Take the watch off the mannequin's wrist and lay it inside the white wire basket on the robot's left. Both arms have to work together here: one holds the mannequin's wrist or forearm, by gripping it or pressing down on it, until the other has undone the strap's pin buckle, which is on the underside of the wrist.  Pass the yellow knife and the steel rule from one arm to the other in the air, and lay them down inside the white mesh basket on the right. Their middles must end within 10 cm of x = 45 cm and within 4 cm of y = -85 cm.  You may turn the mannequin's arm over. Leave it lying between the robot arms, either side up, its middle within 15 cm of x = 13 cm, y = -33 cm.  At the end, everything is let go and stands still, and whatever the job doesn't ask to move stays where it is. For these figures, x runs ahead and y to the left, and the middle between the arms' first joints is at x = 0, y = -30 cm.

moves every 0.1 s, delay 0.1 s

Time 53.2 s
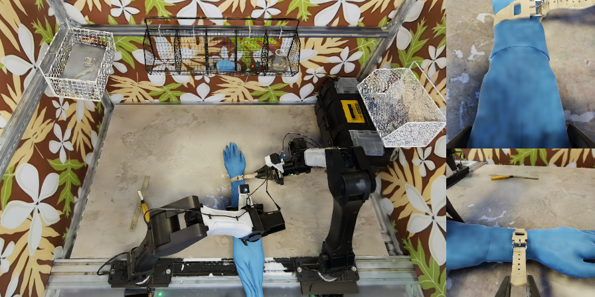C557 R532722361403523490490500599013 L518730335492574567599501511083

R500510499497500512500
R500507499497500508500 L498500500
R499505499497500505500 L498501500
R499506499497500504500 L498501500
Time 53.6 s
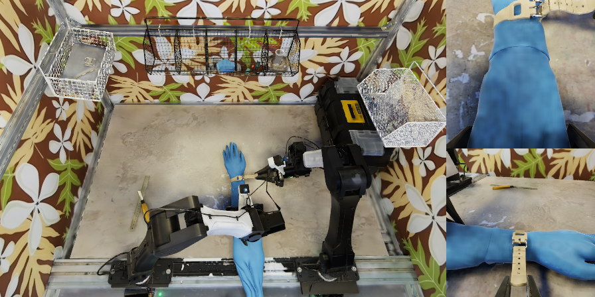C557 R532724361401514490489499599013 L518730335492574567599501511083

R499507499497500503500 L498500500
R500508500497500502500 L498501501
R500507500497500501500 L498501500
R500505500
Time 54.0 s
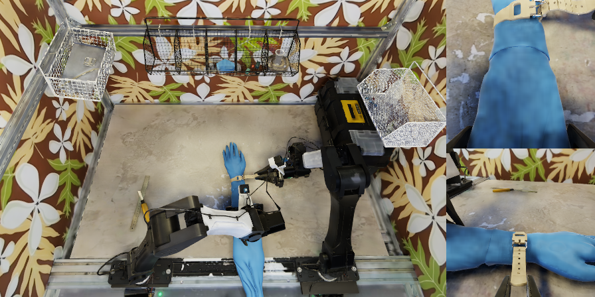C557 R532724361401511490490499599013 L518730335492574567599501511083

R500502499
hold
L498501500
L498500501
L498500500
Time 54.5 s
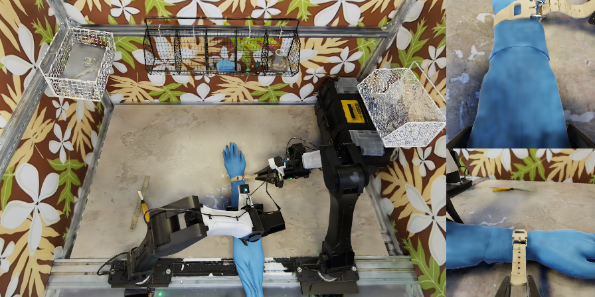C557 R532725361401511490490499599013 L518730335492574567599501511083

hold
hold
L498501500
R496501499 L498500501
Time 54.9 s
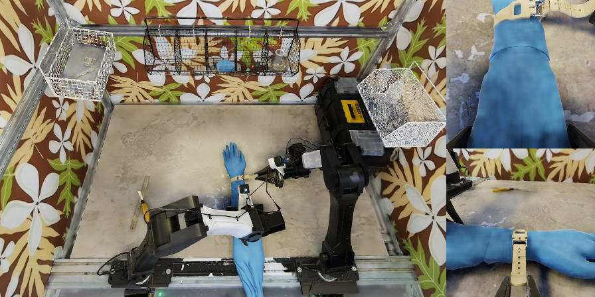C557 R532725361401511490490500599013 L518730335492574567599501511083

R491502498 L498501500
R492502499
R489498499
R487494499
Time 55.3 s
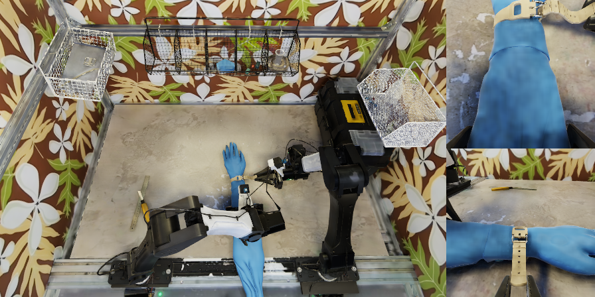C557 R532727361401510491491501600013 L518730335492574567599501511083

R487492499
R487490499
R487488499
R486488499
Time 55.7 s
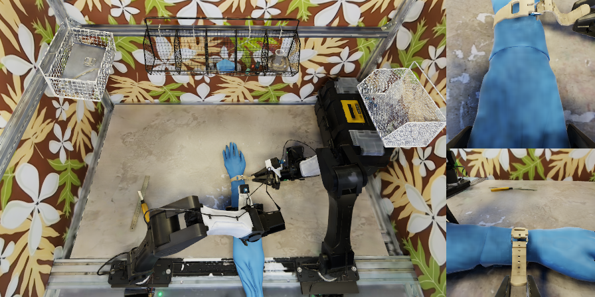C557 R529728361401510491491501600013 L518730335492574567599501511083

R489488499
R492489500
R494489500
R495490500
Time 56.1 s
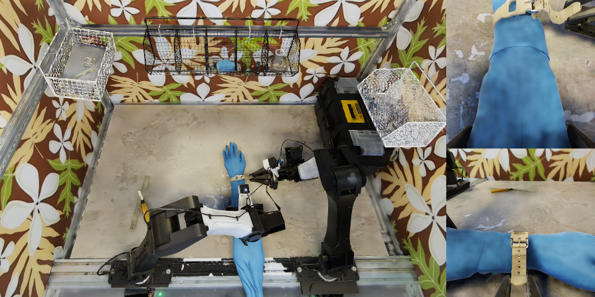C557 R527727360401510490490502600013 L518730335492574567599501511083

R496490500
R496490500
R497492500
R498496500
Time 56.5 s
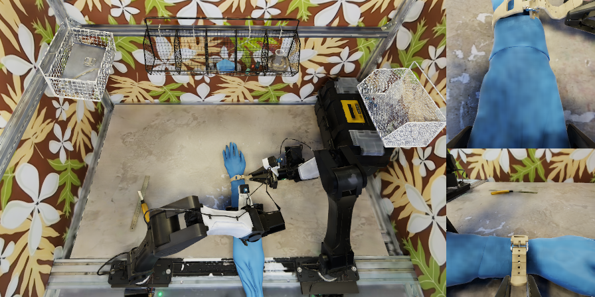C557 R527725360401510490490502600013 L518730335492574567599501511083

hold
hold
hold
hold
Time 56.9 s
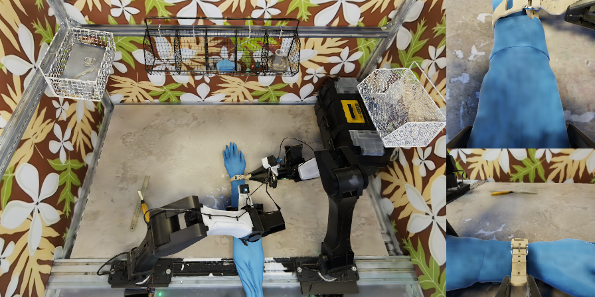C557 R526724360401510490490502600013 L518730335492574567599501511083

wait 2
R496499499
R493497499
R490495499
R488492499
R488492499
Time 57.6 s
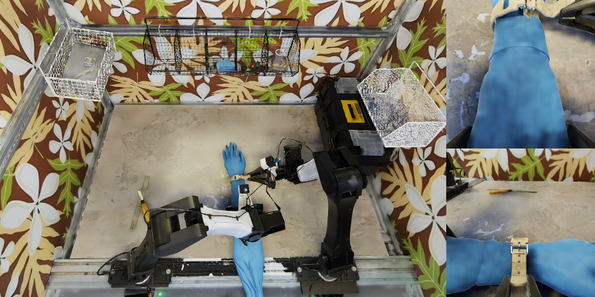C557 R525725360401512491491501600013 L518730335492574567599501511083

R488492499
R490493500
R491494500
R491495499
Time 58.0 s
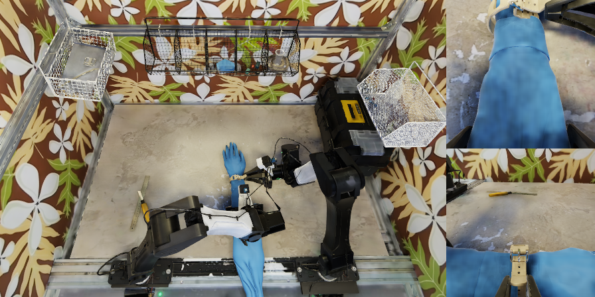C557 R521723360401512491491501600013 L518730335492574567599501511083

R492496499
R494498500
R497499500
hold
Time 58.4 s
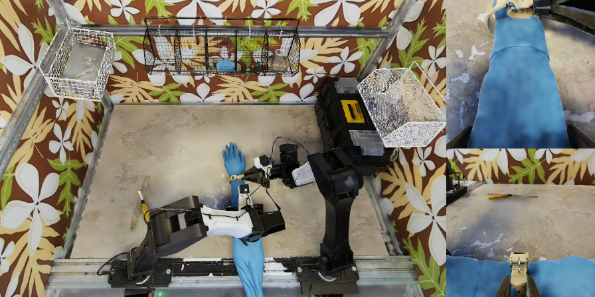C557 R519722360401511491491501600013 L518730335492574567599501511083

hold
hold
hold
hold
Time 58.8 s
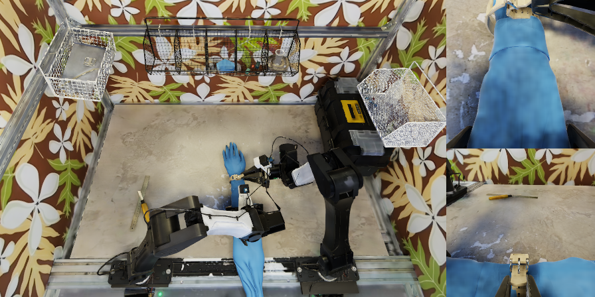C557 R519722359401511491491501600013 L518730335492574567599501511083

hold
hold
hold
hold
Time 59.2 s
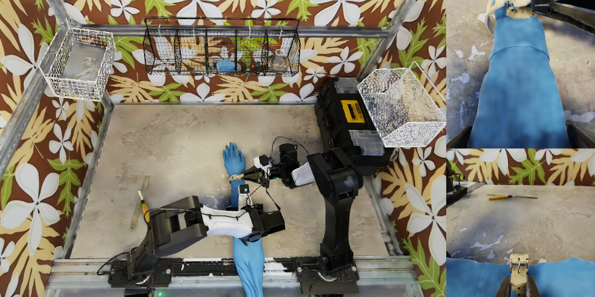C557 R519722359401511491491502600013 L518730335492574567599501511083

hold
hold
hold
hold
hold
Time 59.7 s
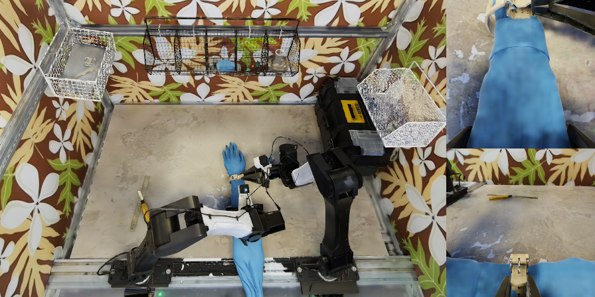C557 R519722359401511491491501600013 L518730335492574567599501511083

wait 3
R497500500
R493500499
R489499499
R486498499
R484498499
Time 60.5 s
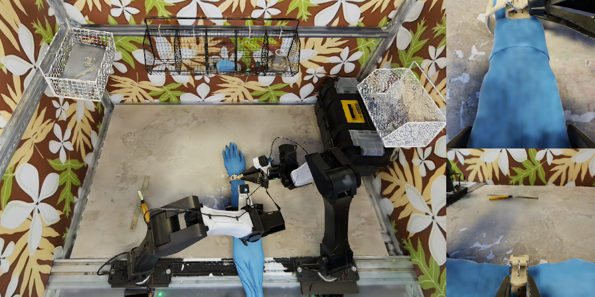C557 R517722359401510490490501600013 L518730335492574567599501511083

R484499499
R484499499
R484498499
R488498499
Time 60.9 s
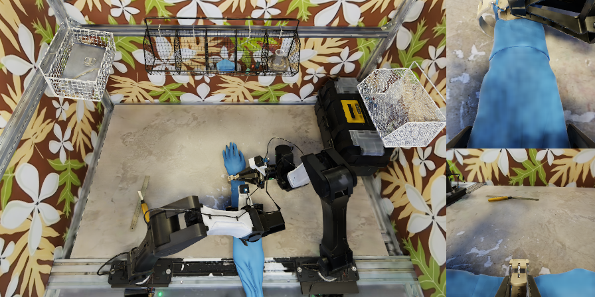C557 R514722359401510490490501600013 L518730335492574567599501511083

R491498500
R494498500
R495498500
R496498500500500500523
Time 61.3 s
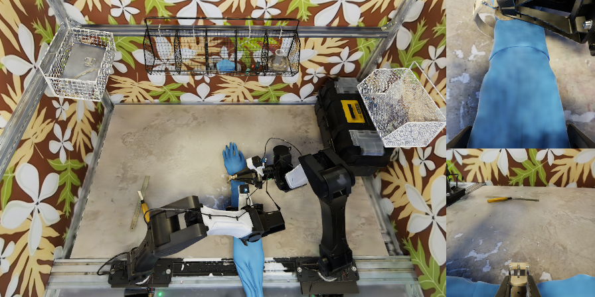C557 R512722359401510490490501600013 L518730335492574567599501511083

R496498500500500500523
R497498501500500500514
R498500500
hold
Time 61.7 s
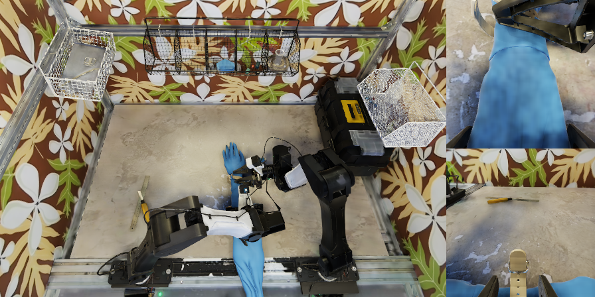C557 R512722359401510490490502600035 L518730335492574567599501511083

hold
R504498501502500494500
R510497501502500488500
R514495502503501483500
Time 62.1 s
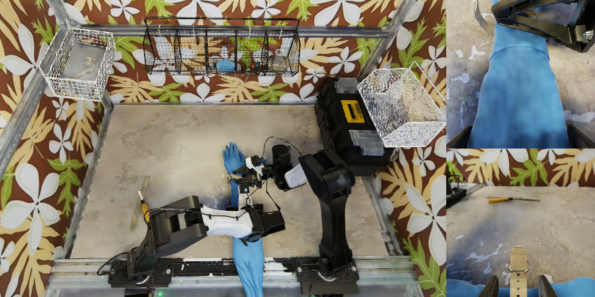C557 R512722359401512489489503599035 L518730335492574567599501511083

R517494502504501483500
R519496502504501484500
R517500500502501488500
R518499500502502489500
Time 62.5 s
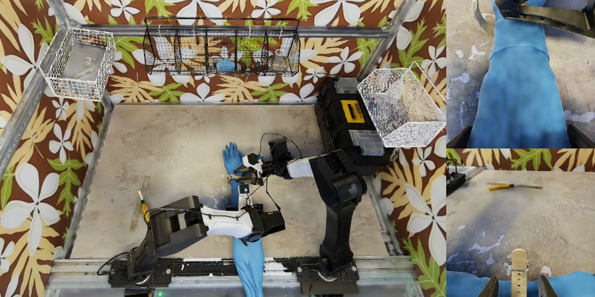C557 R513720359404525488488502599035 L518730335492574567599501511083

R517495503503502490500
R517488507505502490500
R517486509506502490500
R515487507506502493500
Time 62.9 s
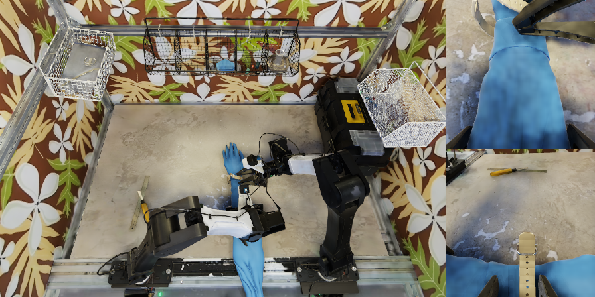C557 R516723357408537487488506599035 L518730335492574567599501511083

R512488506505501496500
R510489506505501498500
R508488508505502499500
R507487508505502500500
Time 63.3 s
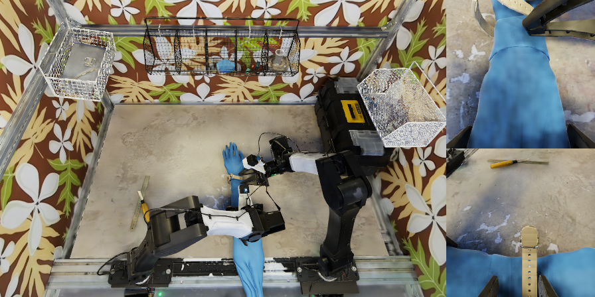C557 R518723357410542486488506599035 L518730335492574567599501511083

R507486509505502501500
R506487508505502501500
R503491506504501501500
R500496502
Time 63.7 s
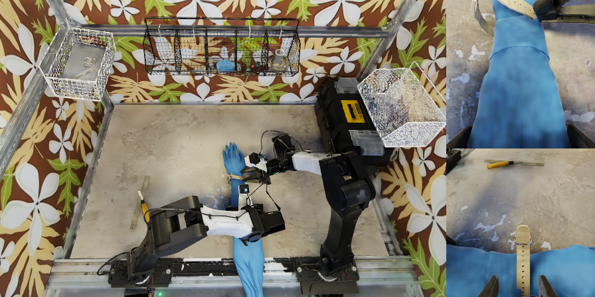C557 R520720359410542490490502599035 L518730335492574567599501511083

hold
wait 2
R494503500500500497500
R490504500500500495500
R488505501501500494500
